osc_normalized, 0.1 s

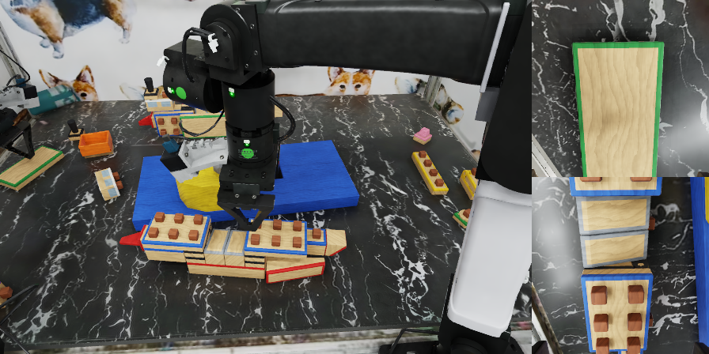R 183 -38 152, 0 -1 -100, 99 -15 1, 82. L 448 466 71, 17 -9 -98, -44 -90 1, 89. Camera -158 -35 505, 74 -4 -67, -6 -100 0

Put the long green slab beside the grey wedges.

[0.000, 0.000, 0.000, 0.000, 0.000, 0.000, -0.80, 0.006, -0.003, -0.045, 0.000, 0.000, 0.000, -0.94]
